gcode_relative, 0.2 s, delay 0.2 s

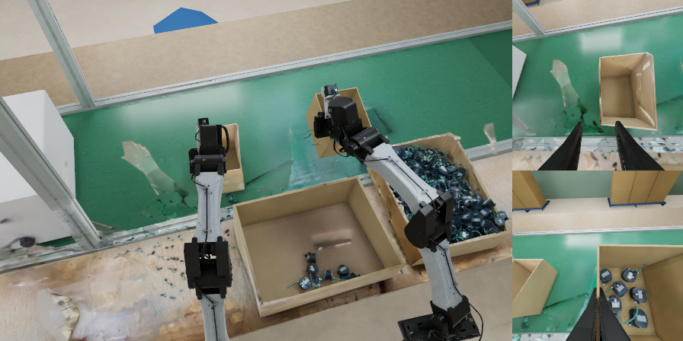R 610 -111 279, 87 7 -48, 6 -100 -5, 3. L 572 255 218, 68 11 -73, 2 -99 -13, 45. Camera -154 251 1205, 54 -12 -83, -21 -98 0

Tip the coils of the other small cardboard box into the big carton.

T1 G91 G1 X-29.1 Y-6.5 Z36.4 A3.3 B-3.2 C0.6 S0.0
T2 G91 G1 X0.0 Y0.0 Z0.0 A0.0 B0.0 C0.0 S45.6
